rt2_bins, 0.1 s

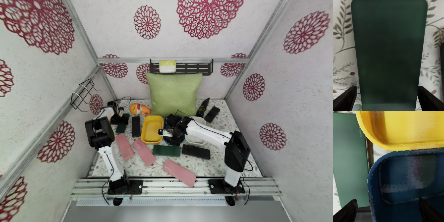R 277 10 96, 16 19 -97, 99 -9 14, 86. L 451 438 18, 20 -1 -98, -4 -100 0, 86. Camera -56 58 793, 64 -1 -77, -1 -100 0

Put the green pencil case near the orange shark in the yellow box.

0 128 128 128 128 128 128 0 128 128 128 127 127 128 11
